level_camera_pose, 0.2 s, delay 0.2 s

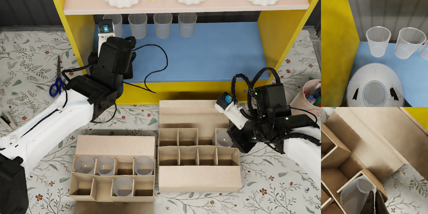R 195 792 331, -35 87 33, 70 1 71, 4. L -128 673 503, -11 51 85, 99 3 11, 45. Camera 869, 0 89 46, 100 0 0
R549698333465587533570501571004 L468668376489551585599503511045

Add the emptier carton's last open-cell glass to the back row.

R548696334465587535571500571000 L467672387491548587599501510039
